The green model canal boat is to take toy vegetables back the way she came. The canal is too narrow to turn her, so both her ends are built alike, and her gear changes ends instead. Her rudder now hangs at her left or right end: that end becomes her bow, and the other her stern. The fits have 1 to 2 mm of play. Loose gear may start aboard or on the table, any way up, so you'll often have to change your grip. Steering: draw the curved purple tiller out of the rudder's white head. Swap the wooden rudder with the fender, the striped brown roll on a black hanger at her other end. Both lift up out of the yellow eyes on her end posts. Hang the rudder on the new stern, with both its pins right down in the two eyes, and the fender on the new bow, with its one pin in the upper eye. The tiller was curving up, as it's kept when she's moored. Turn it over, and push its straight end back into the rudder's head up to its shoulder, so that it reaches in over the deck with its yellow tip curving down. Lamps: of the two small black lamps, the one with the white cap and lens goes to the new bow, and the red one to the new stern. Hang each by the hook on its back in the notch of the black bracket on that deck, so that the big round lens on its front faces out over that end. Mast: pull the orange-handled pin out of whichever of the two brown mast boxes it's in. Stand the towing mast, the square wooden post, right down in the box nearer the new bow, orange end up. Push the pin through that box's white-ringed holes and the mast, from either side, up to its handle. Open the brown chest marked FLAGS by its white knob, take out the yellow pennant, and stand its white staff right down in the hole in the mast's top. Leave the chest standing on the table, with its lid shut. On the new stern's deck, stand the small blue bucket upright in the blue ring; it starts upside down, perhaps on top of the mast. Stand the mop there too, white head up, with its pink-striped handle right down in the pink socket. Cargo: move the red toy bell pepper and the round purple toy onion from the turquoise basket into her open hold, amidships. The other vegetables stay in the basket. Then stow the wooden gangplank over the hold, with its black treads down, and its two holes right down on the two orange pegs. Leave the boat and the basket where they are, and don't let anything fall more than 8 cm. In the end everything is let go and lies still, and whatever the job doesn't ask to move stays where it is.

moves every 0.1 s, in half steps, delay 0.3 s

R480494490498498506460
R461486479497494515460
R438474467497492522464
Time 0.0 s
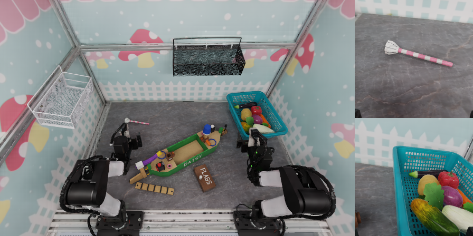C551 R593686374507512599598482495093 L435698382493538592599495509093

R430470461498492529484
R434484462492494531491
R437502461486496532500
R437512461484498532500
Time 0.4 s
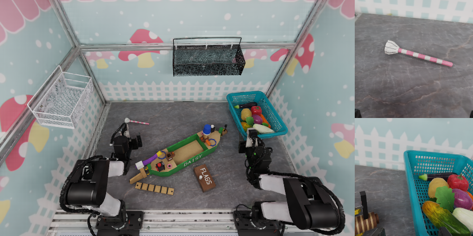C551 R586681371501511599599487501042 L435698382493538592599495509093

R434512459485498533500
R458510470487502527500
R460506469489504528500
R455502466490502530500
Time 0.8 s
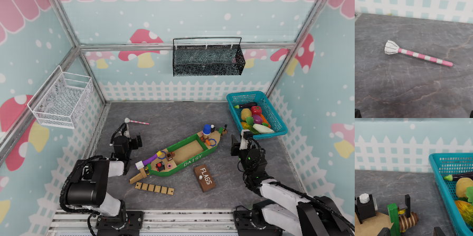C551 R570679365489514598599503511038 L435698382493538592599495509093

R435496460494498534500
R455492471496502528500
R459492471495504530500
R454490468495504533500
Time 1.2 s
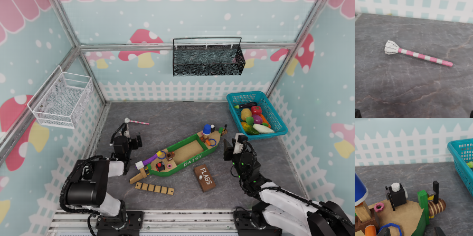C551 R562680360484517597598514514038 L435698382493538592599495509093

R437484461498500537500
R455482473499504531500
R458480477498504532500
R450474477499504535500
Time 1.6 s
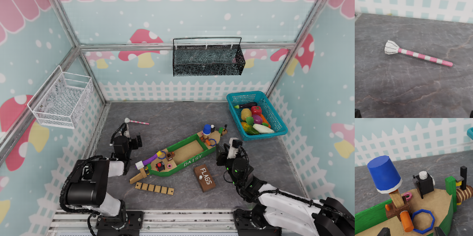C551 R549681352475518595594528519038 L435698382493538592599495509093

R431470467500500540500
R446466477502502537500
R449462479503504540500
R445458478502504542500
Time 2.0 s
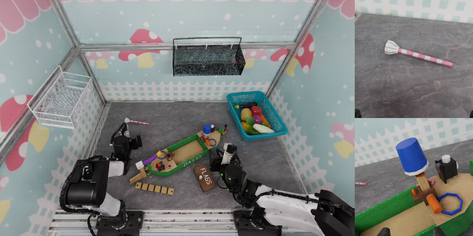C551 R542683347470520593591536521038 L435698382493538592599495509093

R425460468501500546500
R444462476501502539500
R447464475500502540500
R442462472500502543500
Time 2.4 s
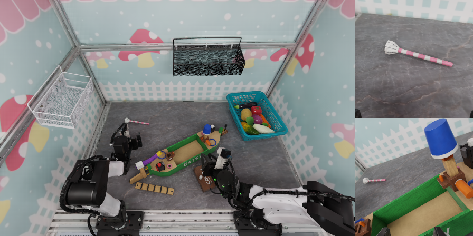C551 R531683341464518592585547524038 L435698382493538592599495509093

R424466463498498547500
R444468476499500538500
R450466474498502539500
R446468470496500543500
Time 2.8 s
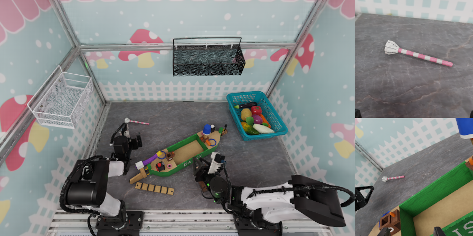C551 R519683335457514589576560527038 L435698382493538592599495509093

R439474465495498540500
R434478462495496540500
R437476464495498540500
R449476472496500536500
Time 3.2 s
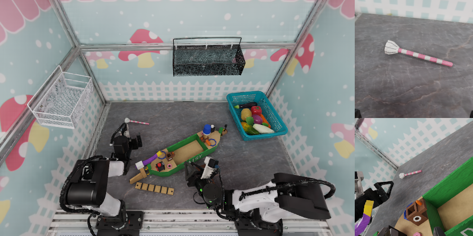C551 R511682330453511588567569528038 L435698382493538592599495509093

R456474476495500533500
R463474480496500531500
R461480479496498528500
R472484484496500521500
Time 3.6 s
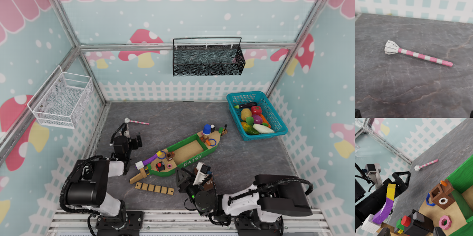C551 R501682325449506586557577528038 L435698382493538592599495509093

R476484489498500518500
R477484492498500518500
R474488493497500515500
R475490491498498513500
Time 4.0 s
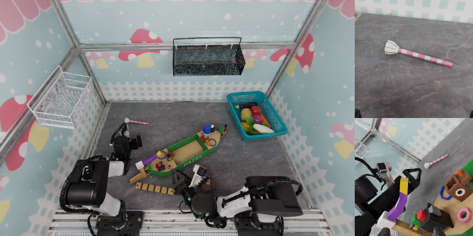C551 R496681322447503585548583528038 L435698382493538592599495509093

R478486497498500511500
R481490504499500509500
R483490508498500506500
R487496508
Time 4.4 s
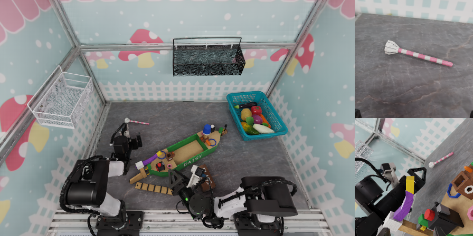C551 R493681322447501584545585527038 L435698382493538592599495509093

R490496505
R491496503
R491498503
R491498503
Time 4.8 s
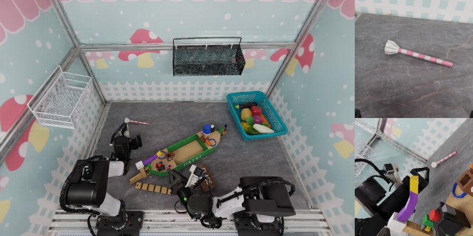C551 R492680322446500584543586527038 L435698382493538592599495509093

R492498505
R493498503
hold
hold
hold
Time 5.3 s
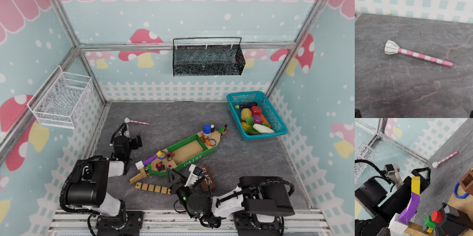C551 R491679322446500584542587527038 L435698382493538592599495509093

hold
hold
hold
hold
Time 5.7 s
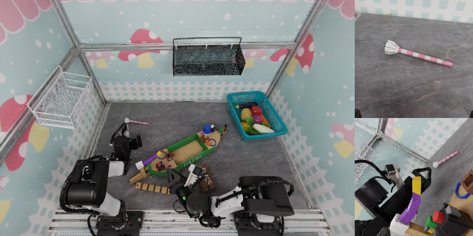C551 R491679323446500584542587527038 L435698382493538592599495509093

hold
R491500518502502501500
R479502536501504503500
R466504556501506503500
R459502559501506506500
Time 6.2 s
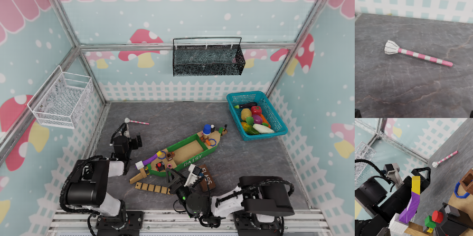C551 R491680323447500585542586527038 L435698382493538592599495509093

R468500541
R472502532
R477500528501500503500
R475498527
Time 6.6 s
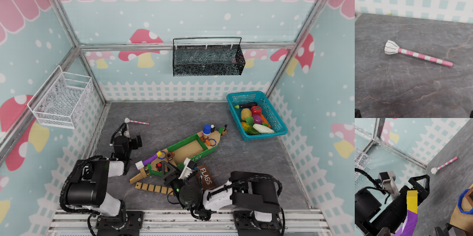C551 R486681332451499587543587525038 L435698382493538592599495509093

R480500527
R486500522
R488500518
R491500511
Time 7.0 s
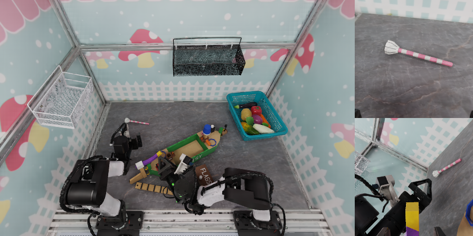C551 R481681338452498588542587525038 L435698382493538592599495509093

R492500509
R492500509
R491500513
R490500515
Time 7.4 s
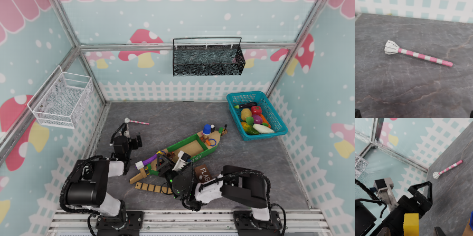C551 R480681340451498587542587525038 L435698382493538592599495509093

R492500512
R494498506
hold
hold
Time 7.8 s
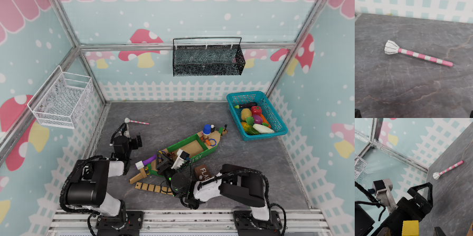C551 R479681342451499587542587525038 L435698382493538592599495509093

hold
R500498500502500501463
R500498500502500501463
R500498500502500501485
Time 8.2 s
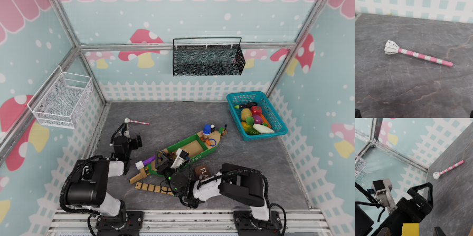C551 R478681343451499587542587525038 L435698382493538592599495509093

R500498500500500500489
R500498500500502500489
R500498500500502500489
hold
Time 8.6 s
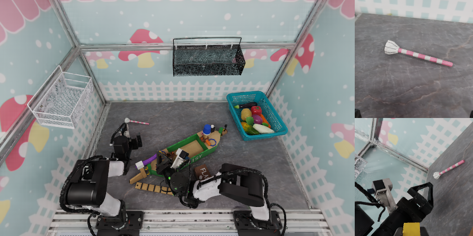C551 R478681343451499587542587525012 L435698382493538592599495509093

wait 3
R510498507
R520500510
R526500512
R532500514
R536500514
R539500513
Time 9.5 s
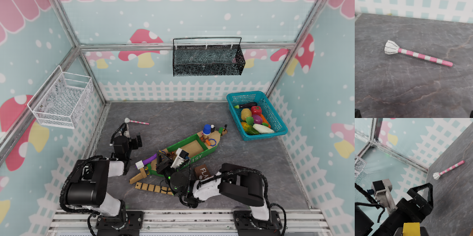C551 R478681344451499587542587525012 L435698382493538592599495509093

R539500513
R539498513
R539498513
R539498513
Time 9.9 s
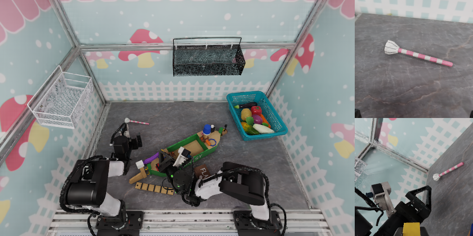C551 R481682345450498587541588525012 L435698382493538592599495509093

R537498512
R537496512
R545494515
R553490520
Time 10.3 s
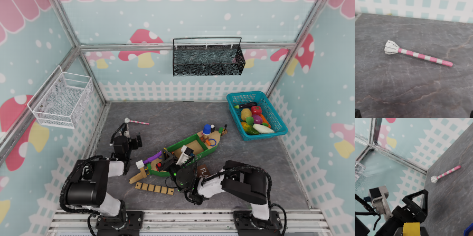C551 R484682347450498587541588525012 L435698382493538592599495509093

R559476531496502495490
R556460539490502493490
R559454545482504491490
R559464548475506486490
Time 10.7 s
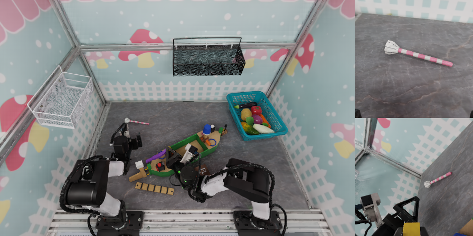C551 R491683352453501588544587522012 L435698382493538592599495509093

R545484537475504486490
R548494533469506485490
R559500531462508485490
R551498521469506489490
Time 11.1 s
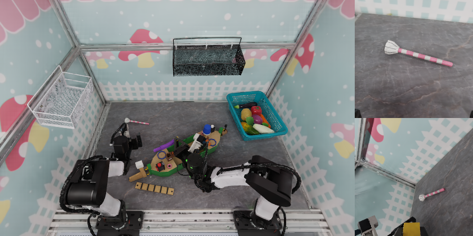C551 R501674361459508591548587514012 L435698382493538592599495509093

R563508503467510493490
R568532480462512492490
R567538474465512492490
R573538469464516496490
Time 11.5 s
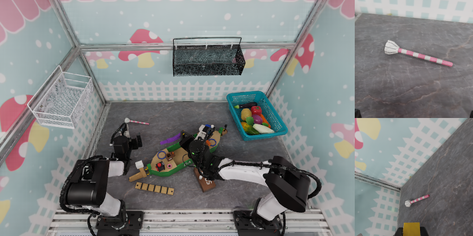C551 R509673367465524590553585499012 L435698382493538592599495509093

R581544464463518498490
R576544464465518499490
R581550460463520498490
R588560457459524497490
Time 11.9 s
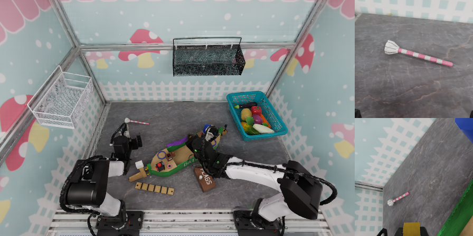C551 R516677363470539587556581483012 L435698382493538592599495509093

R581558460462522497490
R585558457461524498490
R587558454460526500490
R575550458465522499490
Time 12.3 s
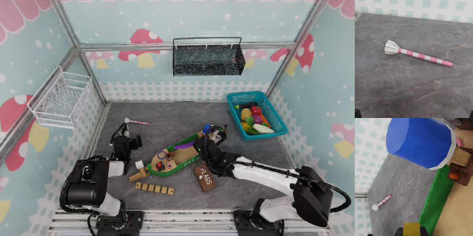C551 R526682360479552582554577465012 L435698382493538592599495509093

R578550453464524500490
R582554451460526503490
R572546456466524501490
R577550452463526502490
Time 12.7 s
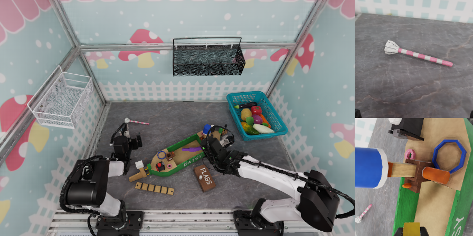C551 R537688355488567573548568445012 L435698382493538592599495509093

R579554449460528503490
R566544454467522503490
R570546450466526504490
R575550444461528505490
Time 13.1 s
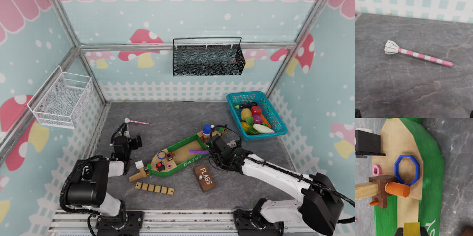C551 R546693352495576564540561431012 L435698382493538592599495509093

R562544449466524504490
R568546447463526505490
R570550440462528507490
R580556435457534508490
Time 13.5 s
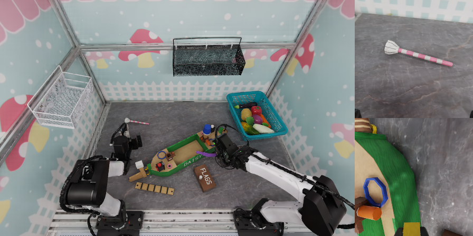C551 R555697349500585553527551418012 L435698382493538592599495509093

R585558431454538508490
R576556430453538510490
R573558428452536512490
R566558428452534512490
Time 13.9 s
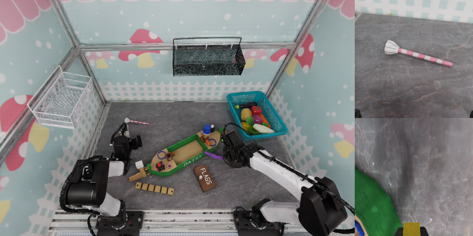C551 R566702345503592539511539408012 L435698382493538592599495509093

R560554427455530511490
R549548429457526510490
R542546432460524510490
R533548435463518509490
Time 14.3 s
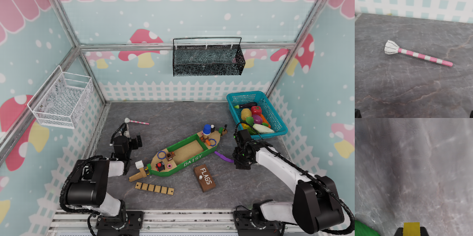C551 R577708341503597522489523403012 L435698382493538592599495509093

R525546440468514508490
R515538443474508507490
R506536451481504504490
R500534457484500502490
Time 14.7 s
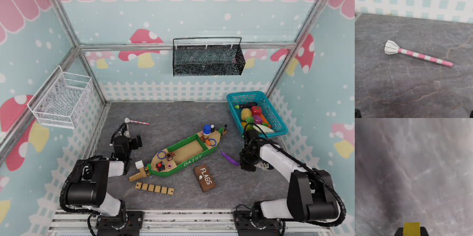C551 R585714338500600509473509404012 L435698382493538592599495509093

R497536460484498502490
R498534463486498500490
R500530464487500501490
R500528464487500501490
